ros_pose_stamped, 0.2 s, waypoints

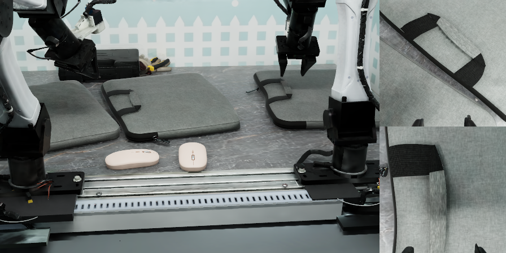R 402 -296 91, 39 -2 -92, -9 -100 -1, 46. L 275 213 141, 52 -37 -77, -60 -80 -2, 33. Camera -865 74 502, 91 -7 -40, -8 -100 0
right_pose: {position: {x: 0.4019, y: -0.2962, z: 0.0907}, orientation: {x: 0.979, y: -0.044, z: 0.200, w: 0.002}}
right_gripper: {position: 0.0456}
left_pose: {position: {x: 0.2745, y: 0.2129, z: 0.1410}, orientation: {x: 0.891, y: -0.301, z: 0.324, w: 0.100}}
left_gripper: {position: 0.0332}

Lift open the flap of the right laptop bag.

right_pose: {position: {x: 0.4046, y: -0.2982, z: 0.0917}, orientation: {x: 0.977, y: -0.051, z: 0.205, w: 0.012}}
right_gripper: {position: 0.0447}
left_pose: {position: {x: 0.2662, y: 0.2071, z: 0.1417}, orientation: {x: 0.882, y: -0.317, z: 0.327, w: 0.118}}
left_gripper: {position: 0.0340}
